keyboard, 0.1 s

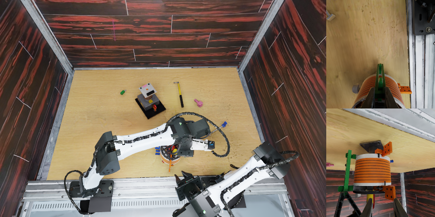R 82 792 137, -33 65 69, -90 0 -43, 27. L 123 790 245, 25 97 0, -9 3 -100, 16. Camera 936, 1 86 50, 100 -1 0

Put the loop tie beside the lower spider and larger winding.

L> z14
